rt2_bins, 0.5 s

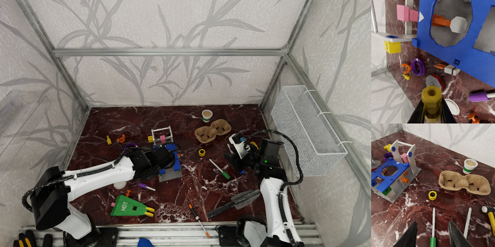R 284 -257 199, 66 56 -50, 64 -77 0, 42. L 273 96 139, 60 21 -77, -68 -37 -63, 20. Camera -121 -72 892, 63 0 -78, -1 -100 0

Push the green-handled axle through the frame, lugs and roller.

0 128 128 128 128 128 128 142 116 76 126 151 101 103 255
